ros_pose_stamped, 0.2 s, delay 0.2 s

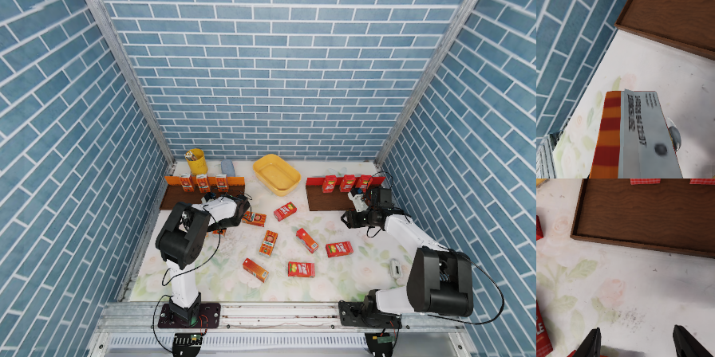R 336 -291 98, 49 25 -84, 23 -96 -16, 59. L 312 315 84, 19 80 -56, 53 -57 -63, 29. Camera -116 51 890, 64 -1 -77, 0 -100 1
right_pose: {position: {x: 0.3360, y: -0.2912, z: 0.0977}, orientation: {x: -0.954, y: -0.092, z: -0.266, w: 0.108}}
right_gripper: {position: 0.0586}
left_pose: {position: {x: 0.3121, y: 0.3151, z: 0.0842}, orientation: {x: -0.861, y: -0.204, z: -0.211, w: 0.416}}
left_gripper: {position: 0.0285}

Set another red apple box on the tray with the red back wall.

right_pose: {position: {x: 0.2926, y: -0.1980, z: 0.0989}, orientation: {x: -0.979, y: -0.202, z: -0.008, w: 0.036}}
right_gripper: {position: 0.0578}
left_pose: {position: {x: 0.3751, y: 0.3569, z: 0.0905}, orientation: {x: -0.678, y: -0.434, z: -0.439, w: 0.399}}
left_gripper: {position: 0.0243}
